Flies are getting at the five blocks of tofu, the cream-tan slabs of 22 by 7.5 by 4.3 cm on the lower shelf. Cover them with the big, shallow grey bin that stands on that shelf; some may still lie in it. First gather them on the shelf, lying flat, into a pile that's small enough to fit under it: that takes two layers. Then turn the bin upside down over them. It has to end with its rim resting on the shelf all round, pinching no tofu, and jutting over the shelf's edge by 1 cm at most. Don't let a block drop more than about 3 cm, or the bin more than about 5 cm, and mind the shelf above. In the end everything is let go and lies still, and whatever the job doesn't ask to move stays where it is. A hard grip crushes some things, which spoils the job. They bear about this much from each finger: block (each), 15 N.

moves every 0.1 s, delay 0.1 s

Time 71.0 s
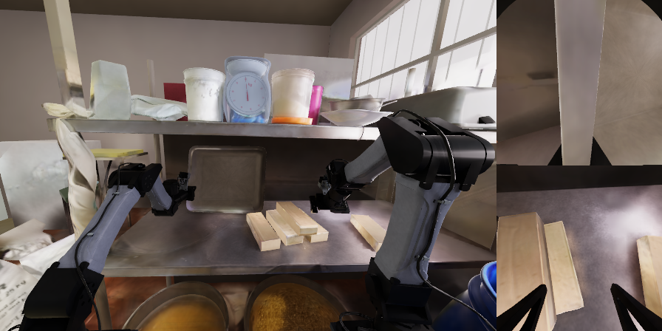C511 R585577415505573568600499494092 L427573475529493596596500471005

R521499496501496502500 L500493499504500500495
R522501498500495502500 L500492499504500500495
R529503499500496503500 L500492499504500501495
R524503500501497503500 L500493499504500500495
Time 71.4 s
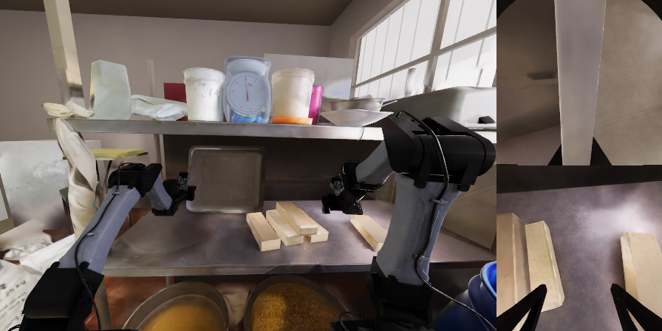C511 R596579413508574567599499490092 L427573475529493596596500471005

R523499504502496502500 L500493499504500500495
R525494507504496502500 L500493499503500500495
R533495508504496502500 L500493499503500500495
R527494507504497501500 L500493499503500501495
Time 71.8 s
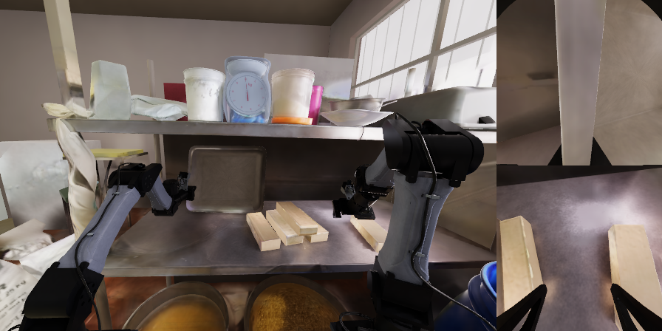C511 R608582412509575565599500486092 L427573475529493596596500471005

R525494507504496501500 L500493499503500500495
R526494507504496501500 L500493499503500500495
R532495508505496502500 L500493499503500500495
R528495506504497501500 L500493499503500500495
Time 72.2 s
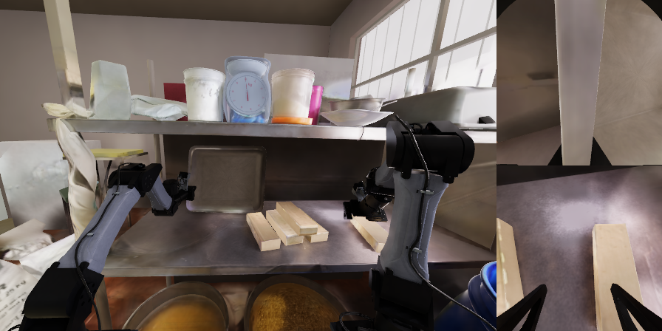C511 R619584412512575565599500483092 L427573475529493596596500471005

R521494506504496501500 L500493499503500500495
R515493507504495501500 L500493499503500500495
R514493508504495502500 L500493499503500500495
R514494506504496502500 L500493499503500500495
